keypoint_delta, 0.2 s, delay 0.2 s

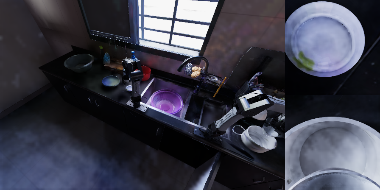R 824 711 350, 16 98 16, 67 1 -74, 78. L -131 772 885, 1 100 -2, 100 -1 4, 92. Camera 1068, 0 73 69, 100 1 0

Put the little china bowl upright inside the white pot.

R495557499503499495494500507 L493536479501502504492498504
